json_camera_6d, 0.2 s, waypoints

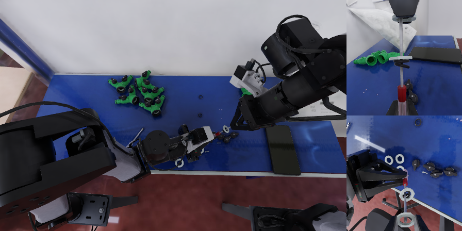R 161 21 408, -35 42 84, 90 -9 42, 20. L 116 62 488, 94 -25 22, 31 90 -29, 10. Camera 549, -4 -43 -90
{"right": {"position": [0.161, 0.021, 0.408], "rotation": [-0.255, -0.904, 0.343, 0.902, -0.094, 0.422], "gripper": 0.020}, "left": {"position": [0.116, 0.062, 0.488], "rotation": [0.129, -0.347, -0.929, 0.309, 0.904, -0.295], "gripper": 0.010}}

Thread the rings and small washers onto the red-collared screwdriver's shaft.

{"right": {"position": [0.157, 0.023, 0.415], "rotation": [-0.267, -0.907, 0.327, 0.896, -0.108, 0.430], "gripper": 0.014}, "left": {"position": [0.116, 0.062, 0.488], "rotation": [0.130, -0.348, -0.929, 0.309, 0.904, -0.295], "gripper": 0.000}}
